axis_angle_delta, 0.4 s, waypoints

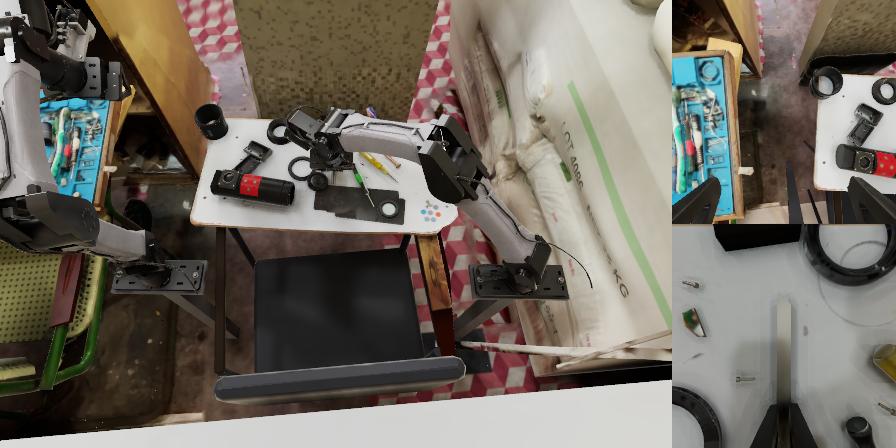R 310 14 16, 44 -3 -90, -4 -100 1, 9. L 274 451 309, 50 0 -87, 0 -100 1, 92. Camera -289 -25 908, 43 3 -90, 2 -100 -2

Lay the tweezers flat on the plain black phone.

right position: -0.4 -4.9 5.9; rotation: -0.01 0.04 1.00 11.7; gripper: 0.0
